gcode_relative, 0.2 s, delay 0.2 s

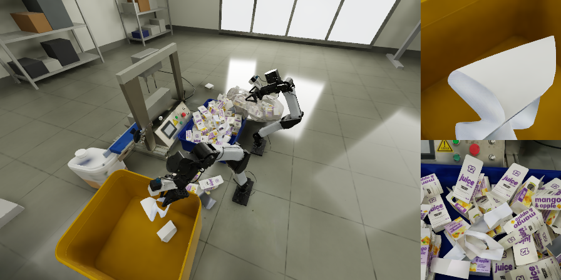R 143 -224 440, 85 -2 -53, 2 -100 7, 95. L 238 621 406, 39 66 -64, 86 -51 0, 25. Camera -44 810 1017, 30 -65 -70, -91 -42 0

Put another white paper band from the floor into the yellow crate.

T2 G91 G1 X0.3 Y0.4 Z0.4 A0.0 B-0.2 C0.1 S50.5
